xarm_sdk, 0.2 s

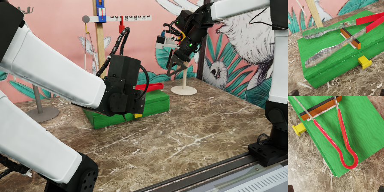R 381 -129 187, 31 48 -82, 87 -49 4, 92. L 256 117 156, 90 -26 -34, -34 -92 -20, 93. Camera -320 291 410, 84 -37 -38, -40 -91 0
right.set_servo_cartesian([381.3, -129.1, 187.0, 177.0, -34.8, 62.6])
right.set_gripper_position(843)
left.set_servo_cartesian([255.7, 117.0, 156.2, -150.0, -66.6, -48.1])
left.set_gripper_position(846)

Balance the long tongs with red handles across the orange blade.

finish()
